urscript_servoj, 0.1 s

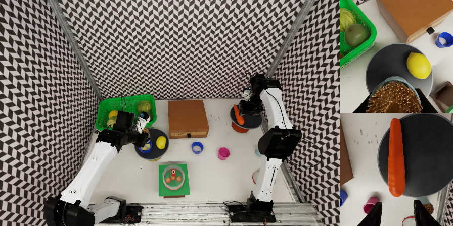R joints -6 123 131 -87 -2 -6, 444 -344 198, 18 1 -98, -1 -100 -1, 44. L joints -16 69 64 -48 11 13, 300 192 218, 51 -33 -79, -53 -85 2, 48. Camera -111 55 892, 63 1 -77, 0 -100 -2
servoj([-0.1083, 2.1478, 2.2838, -1.5101, -0.0392, -0.0977]) # right
rq_move(134) # right
servoj([-0.2745, 1.2029, 1.1189, -0.8371, 0.1853, 0.2275]) # left
rq_move(125) # left

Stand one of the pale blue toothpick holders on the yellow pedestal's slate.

rq_move(135) # right
servoj([-0.2796, 1.3084, 1.1524, -0.7027, 0.1493, 0.2028]) # left
rq_move(245) # left
